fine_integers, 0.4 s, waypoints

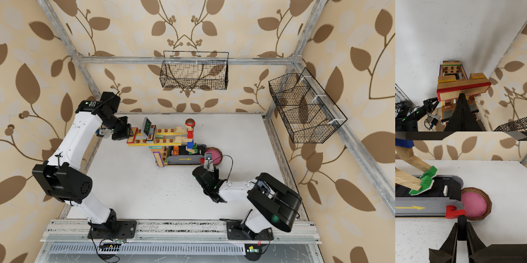R 290 -122 80, 86 1 -50, 2 -100 0, 16. L 360 247 252, 27 -18 -95, 96 14 24, 0. Camera -112 -76 867, 63 1 -78, 1 -100 0
28983,-12207,8033,-27154,-226,-15634,1591,36007,24718,25218,18669,21074,576,0

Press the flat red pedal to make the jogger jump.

28977,-12173,8067,-27129,-293,-15581,0,36603,25322,22418,18687,20912,636,0
